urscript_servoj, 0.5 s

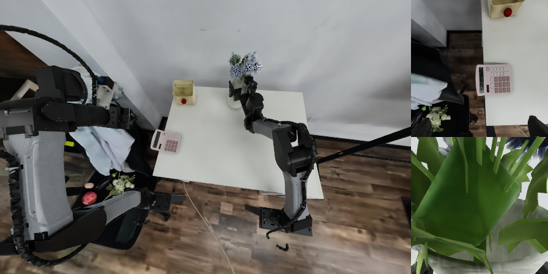R joints 22 137 86 57 2 0, 608 -66 184, 93 35 10, 35 -94 0, 92. L joints 12 76 99 -83 5 12, 275 351 329, 50 1 -87, -2 -100 -3, 93. Camera 60 -5 741, 37 11 -92, 13 -99 -7
servoj([0.3870, 2.3973, 1.5017, 0.9949, 0.0329, -0.0049]) # right
rq_move(3) # right
servoj([0.2064, 1.3278, 1.7217, -1.4550, 0.0909, 0.2148]) # left
rq_move(0) # left

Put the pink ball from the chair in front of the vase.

servoj([0.3846, 2.3714, 1.4525, 1.0194, 0.0281, -0.0029]) # right
rq_move(0) # right
servoj([0.2336, 1.3127, 1.6866, -1.4408, 0.0883, 0.2119]) # left
